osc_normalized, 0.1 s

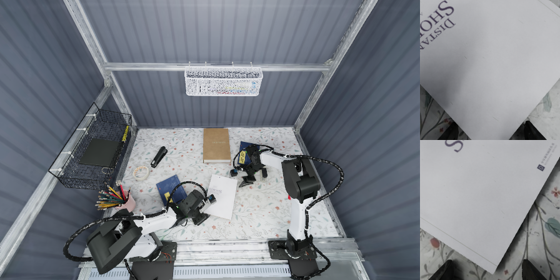R 332 -108 14, -15 52 -84, 96 27 0, 62. L 172 82 15, 27 -49 -83, -88 -48 -1, 62. Camera -98 55 913, 63 -1 -78, -1 -100 0

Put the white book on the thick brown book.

[0.000, 0.000, 0.000, 0.000, 0.000, 0.000, -0.31, -0.004, 0.011, -0.003, 0.013, 0.007, 0.006, -0.32]
